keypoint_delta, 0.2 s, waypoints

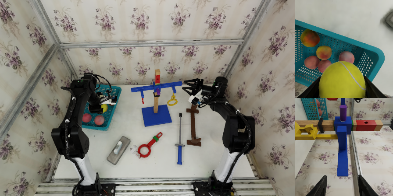R 212 643 607, -94 0 35, 0 -100 1, 50. L -282 718 507, 6 98 20, 15 19 -97, 64. Camera 923, -1 78 63, 100 1 0

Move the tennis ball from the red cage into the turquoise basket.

R500500500500505500500496500 L487559554496499522519495500
